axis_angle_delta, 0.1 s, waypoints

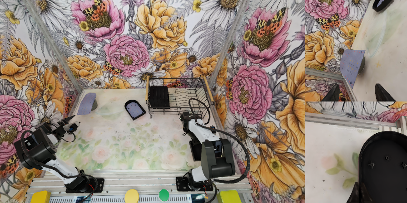R 217 -381 86, -5 -60 -80, -99 -6 10, 4. L 371 441 110, 87 -45 -22, -41 -39 -83, 55. Camera -125 -78 890, 64 0 -77, -1 -100 -1

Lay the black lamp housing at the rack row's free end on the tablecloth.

right position: -1.2 -0.8 -1.5; rotation: -0.80 0.57 -0.21 4.7; gripper: 0.0
left position: -0.1 -0.8 0.1; rotation: -0.12 -0.33 -0.94 2.1; gripper: 5.6
